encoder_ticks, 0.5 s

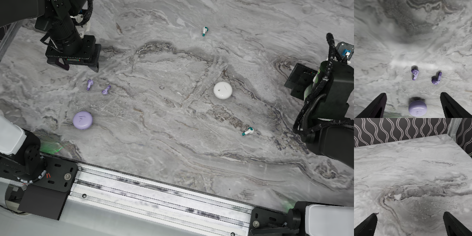R joints 8 80 22 28 13 12, 363 -298 95, 87 -12 -48, -18 -98 -7, 87. L joints -8 89 59 -58 1 -15, 262 269 76, 1 0 -100, 15 -99 0, 71. Camera -97 -71 723, 39 10 -91, 24 -97 -1
2142,2955,2300,2369,2198,2185,87,1952,3065,2718,1387,2062,1878,71

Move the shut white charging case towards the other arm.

2260,2969,2473,1981,2261,2328,81,1998,2993,2796,1224,2058,1939,90
